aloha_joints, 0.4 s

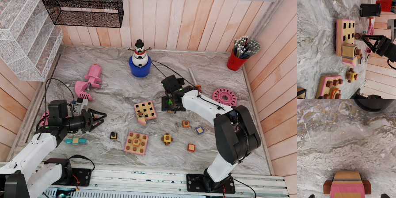R joints 30 100 65 -36 9 25, 340 -142 52, 34 2 -94, 5 -100 0, 65. L joints 2 57 19 -6 55 -50, 232 172 111, 42 -81 -41, 18 -37 91, 43. Camera -91 -30 853, 50 1 -86, 4 -100 2
[0.028, 1.001, 0.333, -0.112, 0.961, -0.871, 0.47, 0.517, 1.752, 1.127, -0.627, 0.154, 0.442, 0.71]

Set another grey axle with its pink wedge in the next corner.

[0.028, 1.001, 0.333, -0.112, 0.961, -0.871, 0.47, 0.522, 1.766, 1.125, -0.615, 0.153, 0.445, 0.72]
